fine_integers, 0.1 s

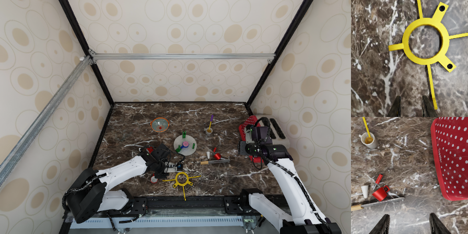R 238 -311 189, 53 -6 -85, -11 -99 0, 51. L 156 92 62, 7 -39 -92, -99 6 -10, 25. Camera -120 66 885, 63 -2 -77, -2 -100 1
23787,-31071,18880,29810,-1663,8560,5142,15625,9229,6212,19472,-21174,5009,2466

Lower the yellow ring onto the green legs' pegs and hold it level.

23780,-31046,18879,29816,-1647,8549,5040,14244,9153,6690,19147,-18916,6439,2522
